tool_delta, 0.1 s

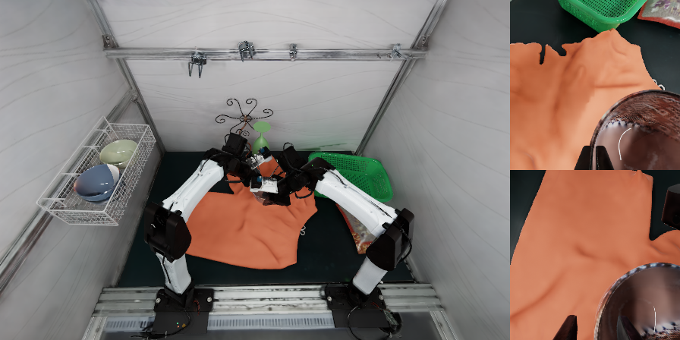R 45 638 409, -58 81 8, -3 -12 99, 32. L 24 636 505, 63 74 25, 44 -7 -89, 5. Camera 877, 1 76 65, 100 -1 0

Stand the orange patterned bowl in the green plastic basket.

R496494506504499501468 L502500500500501500495
